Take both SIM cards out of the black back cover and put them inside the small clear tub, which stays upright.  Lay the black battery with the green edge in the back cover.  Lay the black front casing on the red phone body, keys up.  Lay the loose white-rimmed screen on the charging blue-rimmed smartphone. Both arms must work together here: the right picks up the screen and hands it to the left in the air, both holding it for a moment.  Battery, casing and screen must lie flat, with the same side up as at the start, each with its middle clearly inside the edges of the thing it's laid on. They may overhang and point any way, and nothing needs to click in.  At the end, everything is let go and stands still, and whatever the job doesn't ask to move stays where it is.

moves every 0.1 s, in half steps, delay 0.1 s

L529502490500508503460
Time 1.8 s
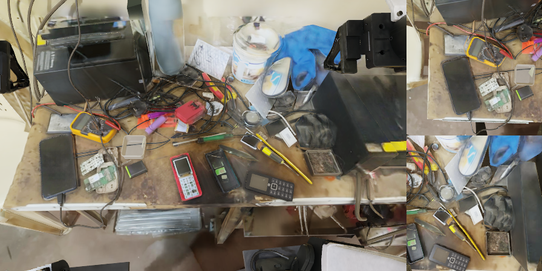C560 R563571327495588548600502508092 L429574313499589545600499506092

L559504478503518506460
L592528473495532507471
L606542473493538510489
L612572486481542509495
L613594496471544510500
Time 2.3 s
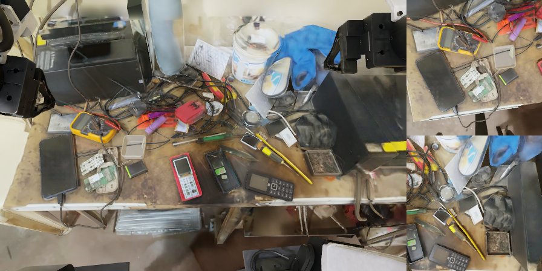C560 R563571327495588548600502508092 L446581308506592538599501483042

L615594495473544512500
L619590491474544510500
L613576484480544508500
L607568483484544504500
L573566488489530502500
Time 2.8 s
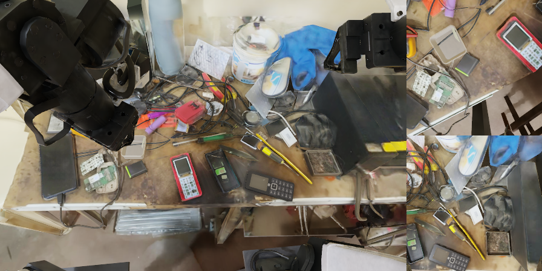C560 R563571327495588548600502508092 L471600305510598516586500449042

L544564492493518501500
L510542499500504497500
L493522504507498493500
L491518505504498496500
L496516504499498499500
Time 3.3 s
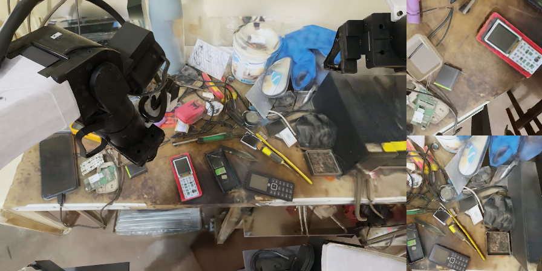C560 R563571327495588548600502508092 L477611304509599512581500442042

L500508506
L500506506
L500504506
L500502506
L500502506
L500502506
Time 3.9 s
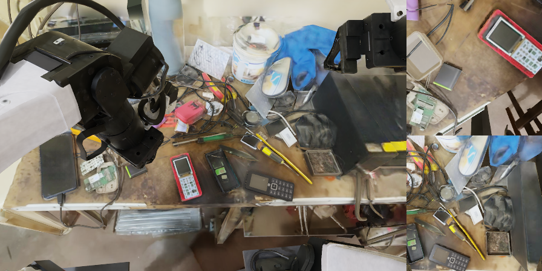C560 R563571327495588548600502508092 L476613304509599512582500442042

L501502504
hold
hold
hold
hold
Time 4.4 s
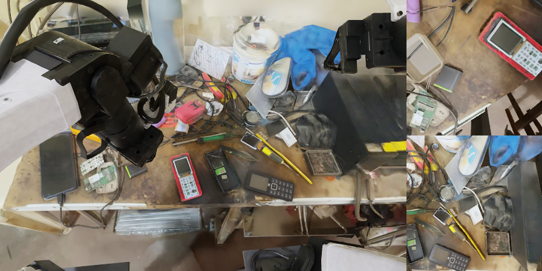C560 R563571327495588548600502508092 L476613305509599512582499443042

L542482507506488497488
L583464513513474493488
L626468507512450495495
L642474498507428496500
L648488492504410499500
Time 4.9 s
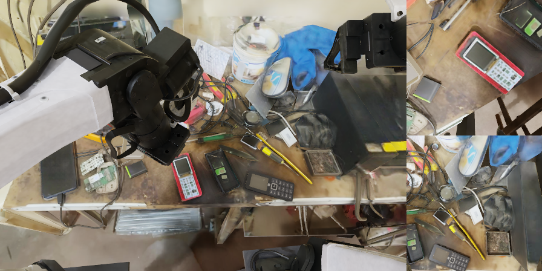C560 R563571327495588548600502508092 L491612304510599513586498449031

L649492494504400499500
L632492501510406496500
L613494505512414495500
L555520512509434498500
L512546516504452499500
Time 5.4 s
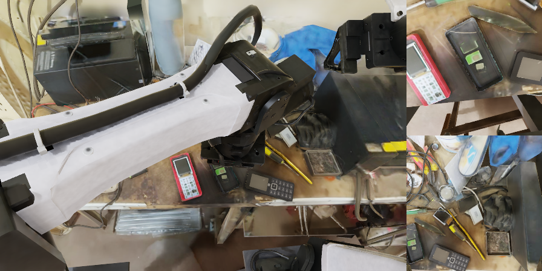C560 R563571327495588548600502508092 L519615302502599513600499494031

L492536512504474502500
L486522505501488507500
L491504508504494504500
L494500508504496504500
L494500508504496504500
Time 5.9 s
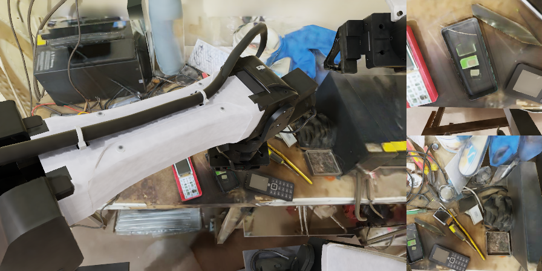C560 R563571327495588548600502508092 L520620303501599513600498506031

L494500508504496504500
L495500507504496504500
L495498507506496503500
L497498506
L497496503
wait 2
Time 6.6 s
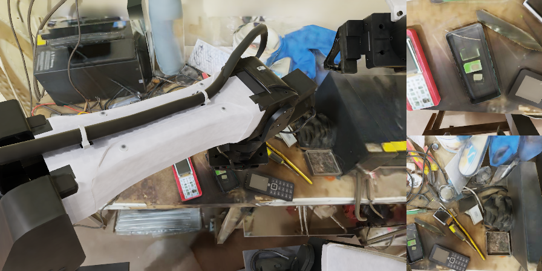C560 R563571327495588548600502508092 L519620304499599515600500508031

hold
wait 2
L504520499492488497493
L507542502486476497493
L511572503478466493500
L514592503471460492500
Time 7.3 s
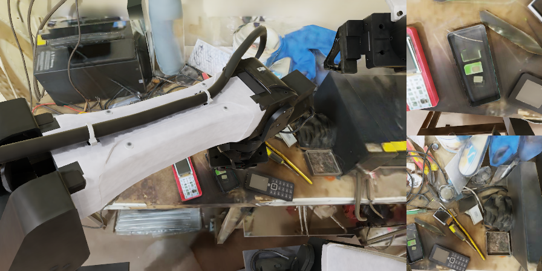C560 R563571327495588548600502508092 L520623305498599513599500514024

L509580495471466495500
L507564490473472495500
L509536489483486494500
L507522490489496494500
L505514490490500495500
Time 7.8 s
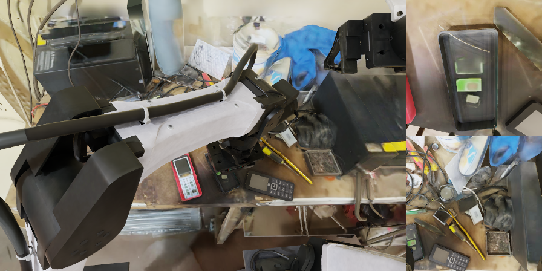C560 R563571327495588548600502508092 L521634307499600502595500531024

L502512490492500497500
L502512493493500498500
L500512494493500498500
L500512494493500498500
L500512494494500500500
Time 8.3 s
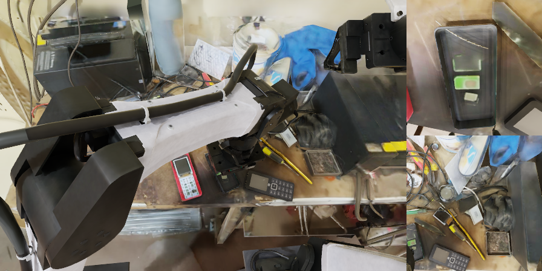C560 R563571327495588548600502508092 L521635306500600501595500531024

L499510496
L500504497
hold
hold
hold
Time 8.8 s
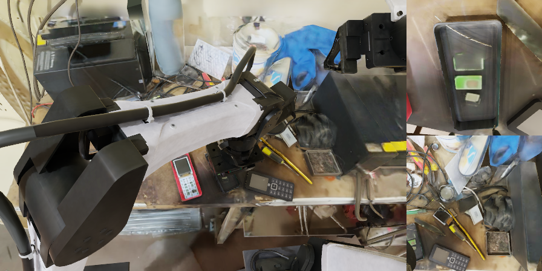C560 R563571327495588548600502508092 L521636305500600499595500532024

L500520503
L500538503
L497546500
L494542497
L497530500
L497522500
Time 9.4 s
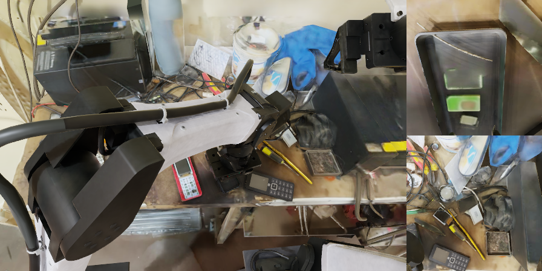C560 R563571327495588548600502508092 L522643306501600499595500532024

L497512500
L497506500
hold
hold
L497506500
L496510498
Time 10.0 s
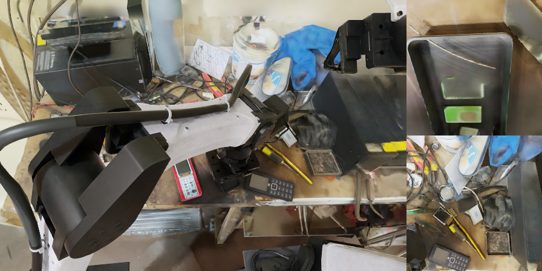C560 R563571327495588548600502508092 L522645306500600499595500532024

L496508498500502500495
L496504498500502500495
L494504497499502501495
L493504495499502501495
L493504495499500501495
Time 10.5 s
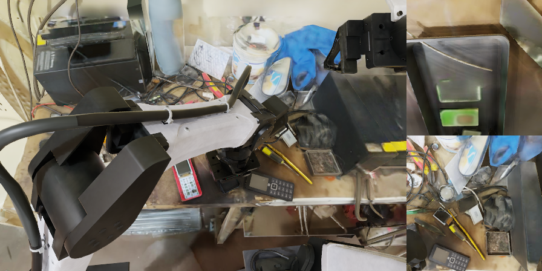C560 R563571327495588548600502508092 L522646306502600499595499531018

L490504495500500503495
L490504495498500504495
L490504495498500504495
L493504495497500503495
L494504497499500501495
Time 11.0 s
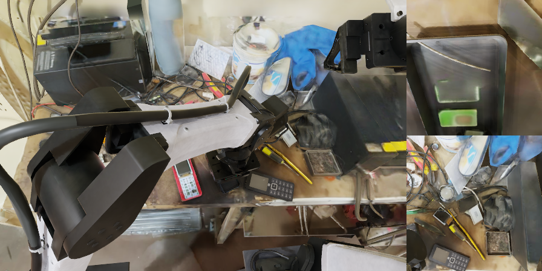C560 R563571327495588548600502508092 L522646306502600499595498531013

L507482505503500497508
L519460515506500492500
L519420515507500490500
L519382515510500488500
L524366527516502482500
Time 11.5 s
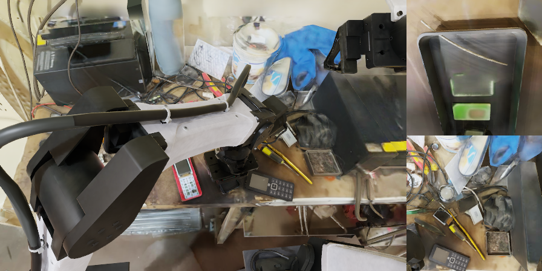C560 R563571327495588548600502508092 L520644304498600496595503532014

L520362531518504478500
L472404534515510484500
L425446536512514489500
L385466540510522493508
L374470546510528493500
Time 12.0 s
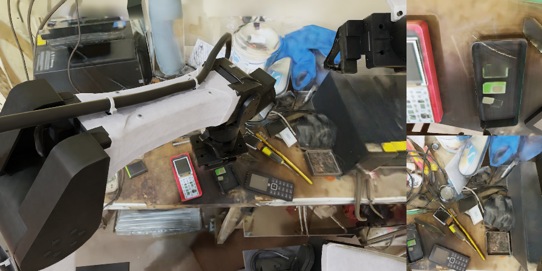C560 R563571327495588548600502508092 L510632308500600497595500530011

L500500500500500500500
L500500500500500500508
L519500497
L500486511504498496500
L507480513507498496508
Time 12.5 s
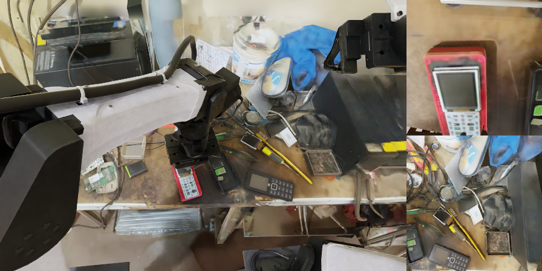C560 R563571327495588548600502508092 L500635308498600493596504527008

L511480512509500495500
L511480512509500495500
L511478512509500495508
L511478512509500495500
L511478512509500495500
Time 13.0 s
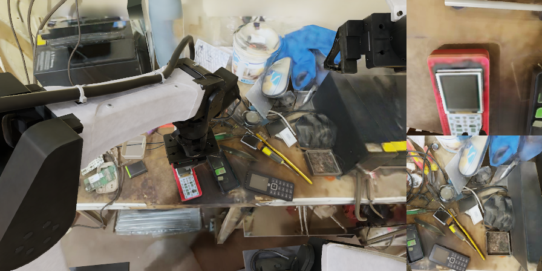C560 R563571327495588548600502508092 L499636308498600493596504528006

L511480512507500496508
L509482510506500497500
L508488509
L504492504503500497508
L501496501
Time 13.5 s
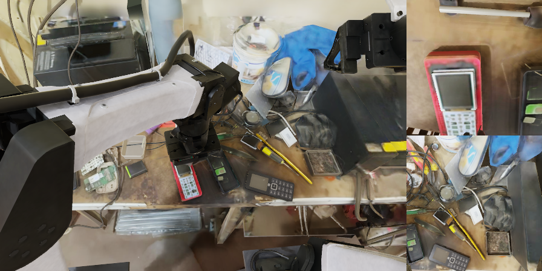C560 R563571327495588548600502508092 L500634310500600496596502528003

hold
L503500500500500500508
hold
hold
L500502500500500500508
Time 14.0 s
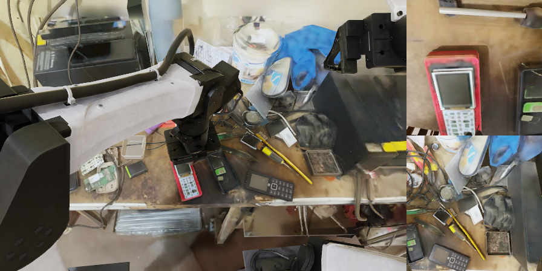C560 R563571327495588548600502508092 L501633310500600497596501528000

hold
L526486498501522499528
L550468498504544496528
L564470496504576496514
L558488490501598501500
L550508487497612508500
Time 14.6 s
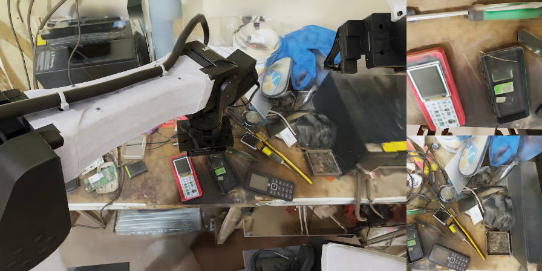C560 R563571327495588548600502508092 L509625311505600502600495507028

L547516486497620511500
L550516489498626510500
L550512489500628508500
L550514489500624508500
L547516489498622510500
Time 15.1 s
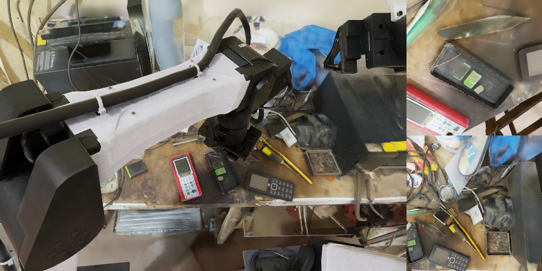C560 R563571327495588548600502508092 L519623309505600502580497440028

L528548486495596513500
L511582482492574512500
L489594494491542514500
L467598500488520516500
L469576499488508514500
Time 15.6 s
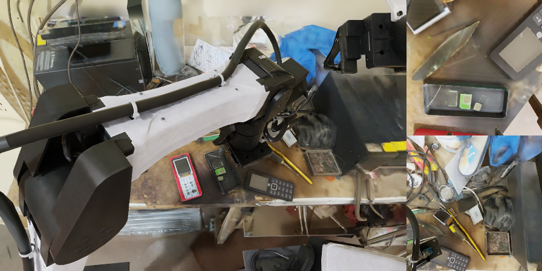C560 R563571327495588548600502508092 L524628309504600502543500410028

L472556496490504512500
L476544495491504511500
L479542492491504511500
L479542492490502509500
L481542491490502509500
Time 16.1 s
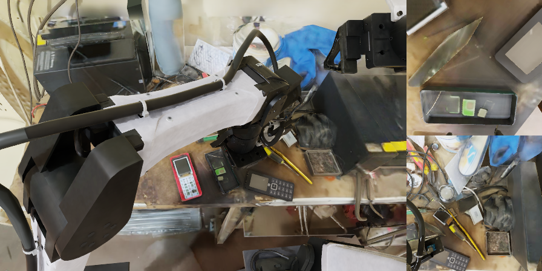C560 R563571327495588548600502508092 L523631309502600501541500409028

L485536492491502508500
L490522495494502505500
L496508498
hold
hold
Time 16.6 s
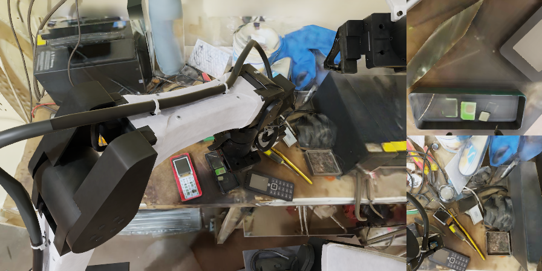C560 R563571327495588548600502508092 L520636309498600498540499408028

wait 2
L494520500
L490538501
L489544500497498500500
L489538500
L494528500
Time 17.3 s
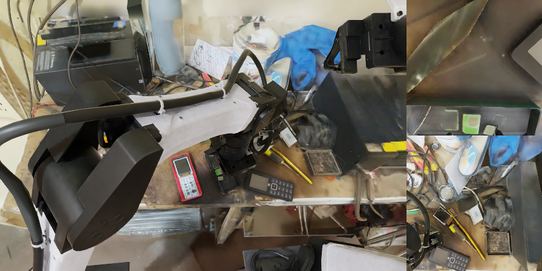C560 R563571327495588548600502508092 L519642309498600498540499409028

L499522499
L503514497
L503506497
L503502497
hold
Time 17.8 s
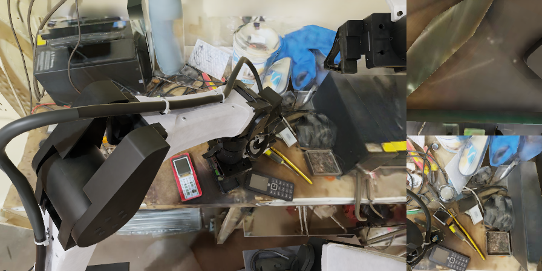C560 R563571327495588548600502508092 L518645309498600497541499409028

L503502497
L503500497
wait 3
L500506497
L499512496
L497510497500500500495
L496508496500500500495
L496508496500500500495
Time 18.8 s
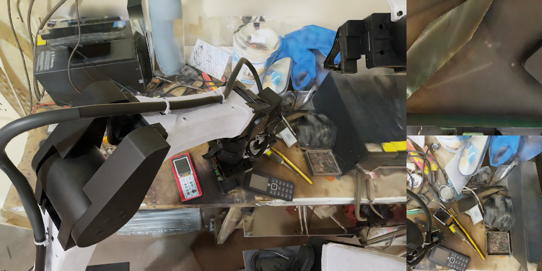C560 R563571327495588548600502508092 L519646309499600497541498409025

L496508496499500501495
L496508496499500501495
L494508497499500501495
L494508497500500503495
L493508495500500503495
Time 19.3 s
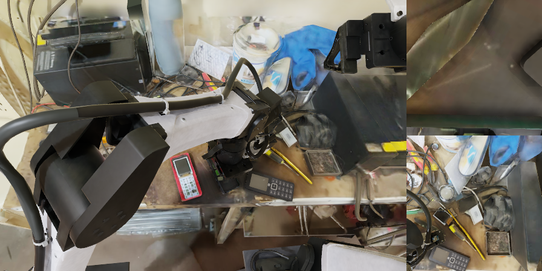C560 R563571327495588548600502508092 L519646309500600498541498409017

L493508495500500503495
L493508495500500503495
L493508495498500504495
L494502497498500504508
L496496498
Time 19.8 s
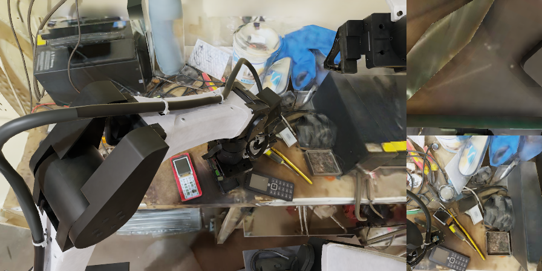C560 R563571327495588548600502508092 L519646309500600498541498409015

L499496499
hold
hold
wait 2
L503496503
L504496504
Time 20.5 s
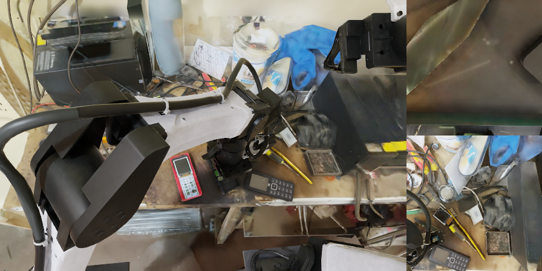C560 R563571327495588548600502508092 L518646309499600497541498409015

L504496504
L504496504
L504498504
L504496504
L503498503
L503498503
L512478510505500493500
L523460519510500488500
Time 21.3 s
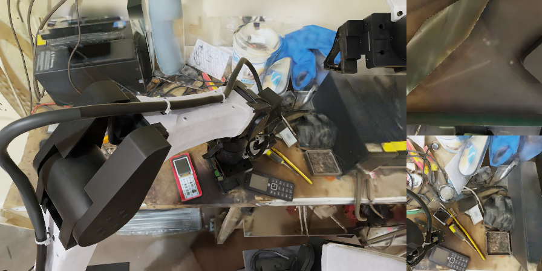C560 R563571327495588548600502508092 L518646309498600496541497409015

L521420516510500488500
L511386509510500488500
L495378510510502488500
L485380514512506486500
L427426521509516492500
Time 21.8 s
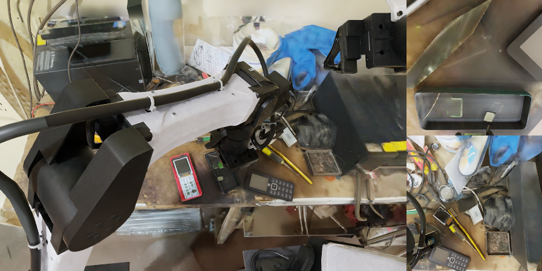C560 R563571327495588548600502508092 L519634310500600498540498408015

L373470527506526497500
L330490531504534502500
L323492532504542502500
L330484534506550500500
L332480532507554502500
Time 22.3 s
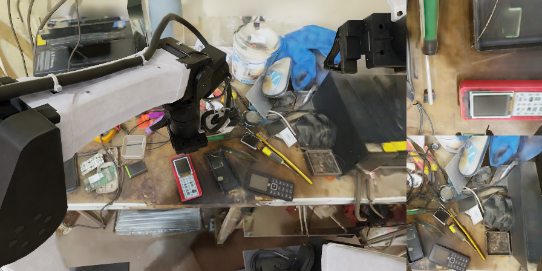C560 R563571327495588548600502508092 L492630317500600499530499405015

L352488528507552502500
L370496521506550500500
L416534506499540501500
L451566494493530501500
L479574484493520501500
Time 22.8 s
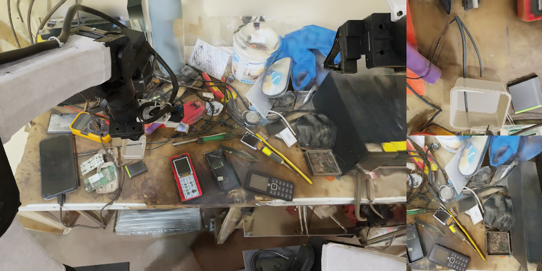C560 R563571327495588548600502508092 L465632325499600501509501400015

L487574480490512501500
L490546480493506501500
L491524484494504500500
L491512484
L492510486
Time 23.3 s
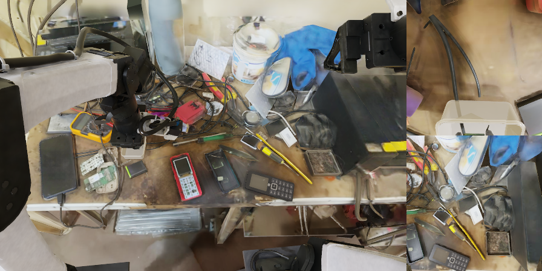C560 R563571327495588548600502508092 L464641324498600498502498400015

L492510486
L491510487
L493506490
L497502494
hold
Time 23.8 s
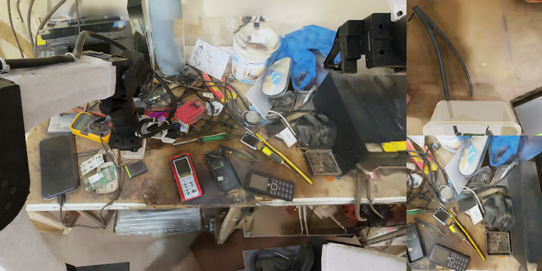C560 R563571327495588548600502508092 L463643323498600497501497400015

hold
L503496500
L503496500
L503496500
L503496500
L501494501
L501494501
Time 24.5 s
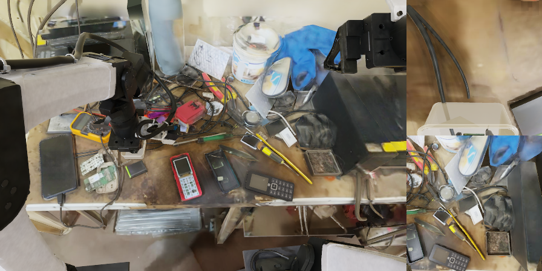C560 R563571327495588548600502508092 L463643322498600496501496400015

L501494501
L504480513509500498514
L507466526513500496507
L507428526516500496500
L506396524516500496500
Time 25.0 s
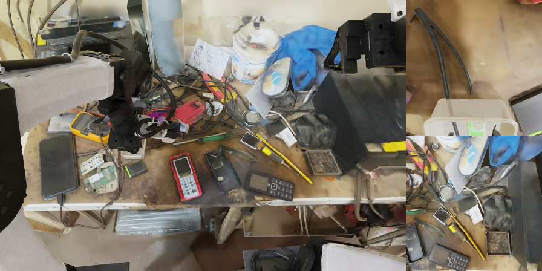C560 R563571327495588548600502508092 L463641323499600498501498400024

L526386517516498496500
L545398510514498495500
L583448487503492497500
L619488470494486500500
L646500455494478500500
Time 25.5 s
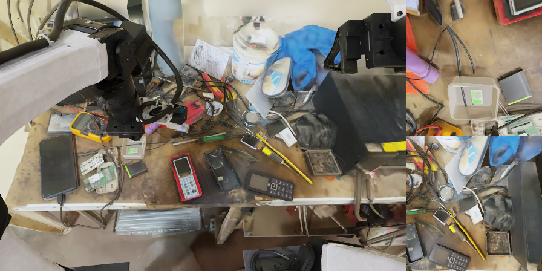C560 R563571327495588548600502508092 L470625322500600502501502400022

L656502451494470500500
L658500447496464498500
L658498447497460500500
L654498448497460500500
L649500450497460500500
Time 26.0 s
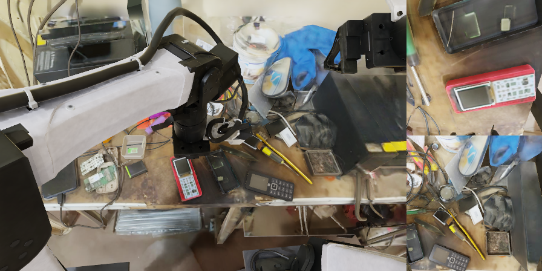C560 R563571327495588548600502508092 L502624310501600500511500401022

L607532456497466503500
L567564463495472507500
L523574490495478507500
L493576507495484510500
L486556505495492510500
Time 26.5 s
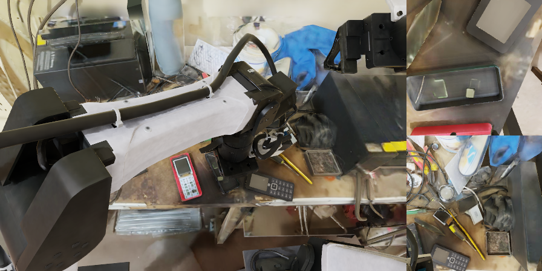C560 R563571327495588548600502508092 L519630304502600499525499403022

L489538502497494508500
L493526501495496507500
L494522500497496506500
L494522500498496507500
L494522500498496507500
L496520501497498506500
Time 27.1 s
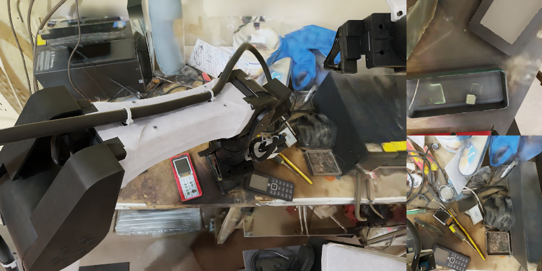C560 R563571327495588548600502508092 L518634304501600498527498404022

L497514500
L499506501
hold
hold
L497520503
L494538505
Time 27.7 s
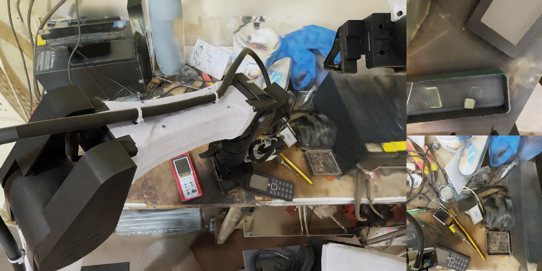C560 R563571327495588548600502508092 L518636304499600497528497404022

L491546502
L490542501
L493530501
L494524500
L494514500
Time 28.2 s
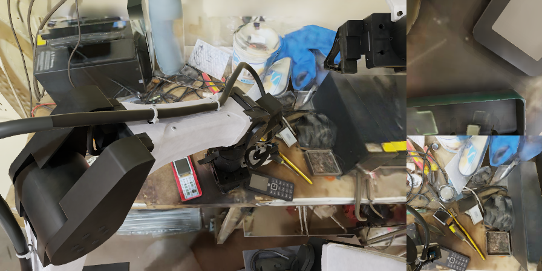C560 R563571327495588548600502508092 L517644304499600497528497404022

L494508500
hold
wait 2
L497506500
L496510498
L496508498500502503495
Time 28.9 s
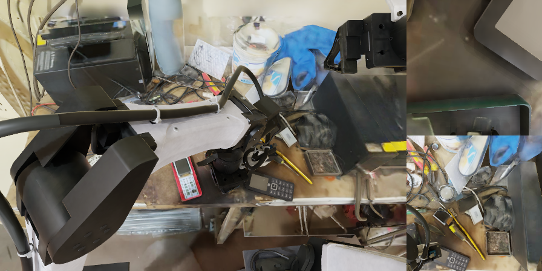C560 R563571327495588548600502508092 L517646304499600497529497404022

L497506497500502503495
L497506497500502503495
L497506497499502501495
L499506496499502501495
L497506494499502501495
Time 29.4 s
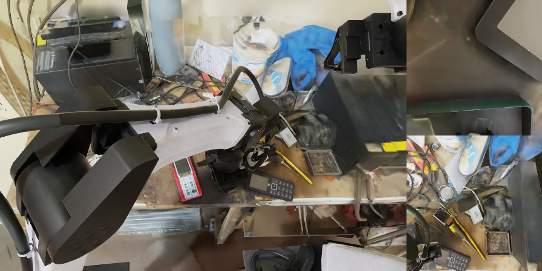C560 R563571327495588548600502508092 L517646304499600497529498404014

L496506496499502501495
L496506496499502501495
L496506496499500501495
L496506496499500501495
L497506497499500501508
